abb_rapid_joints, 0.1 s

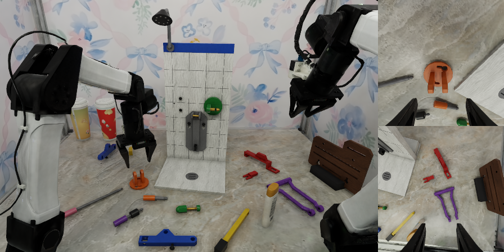R joints 1 67 83 -78 -2 -4, 251 -288 274, 46 6 -88, 11 -99 -1, 39. L joints -24 108 85 -65 1 -50, 329 161 85, 2 -3 -100, 44 -90 3, 62. Camera -317 18 484, 92 -2 -40, -2 -100 1
T_ROB_R: MoveAbsJ [1.3,66.9,82.9,-77.6,-2.0,-3.6], vmax, fine, tool0;
T_ROB_R: g_MoveTo 39.3;
T_ROB_L: MoveAbsJ [-23.6,107.9,84.8,-65.0,0.9,-50.3], vmax, fine, tool0;
T_ROB_L: g_MoveTo 62.2;

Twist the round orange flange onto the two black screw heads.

T_ROB_R: g_MoveTo 40.0;
T_ROB_L: MoveAbsJ [-24.0,108.5,85.0,-66.2,-0.1,-51.1], vmax, fine, tool0;
T_ROB_L: g_MoveTo 62.4;
